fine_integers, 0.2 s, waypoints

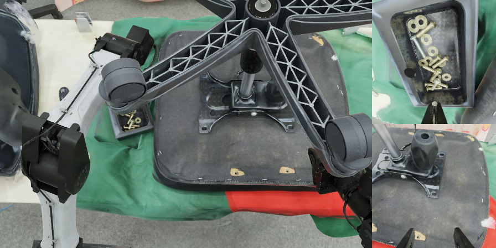R 265 -248 205, 75 20 -63, 25 -97 -2, 47. L 388 207 88, -7 10 -99, 16 -98 -11, 5. Camera 62 37 909, 33 2 -94, 7 -100 0
26485,-24770,20480,-27145,-3285,-12855,4741,38785,20661,8755,-30247,-2562,942,455

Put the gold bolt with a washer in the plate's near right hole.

27655,-19676,19207,-24693,-4249,-15271,3973,37390,21808,9989,-30142,-6779,519,0
